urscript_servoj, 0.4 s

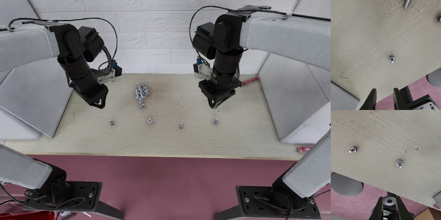R joints 34 99 85 -78 0 5, 250 -141 135, -3 -3 -100, 49 -87 1, 19. L joints -16 87 68 -69 1 23, 258 232 118, 4 -3 -100, -63 -78 -1, 26. Camera -83 -5 556, 59 3 -81, 3 -100 -2
servoj([0.5931, 1.7255, 1.4781, -1.3683, 0.0028, 0.0823]) # right
rq_move(204) # right
servoj([-0.2834, 1.5214, 1.1947, -1.1967, 0.0125, 0.3969]) # left
rq_move(183) # left

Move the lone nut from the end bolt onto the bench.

servoj([0.3759, 1.6139, 1.5215, -1.4817, -0.0024, 0.0432]) # right
rq_move(216) # right
servoj([-0.3302, 1.6019, 1.1240, -1.1137, 0.0004, 0.4472]) # left
rq_move(185) # left
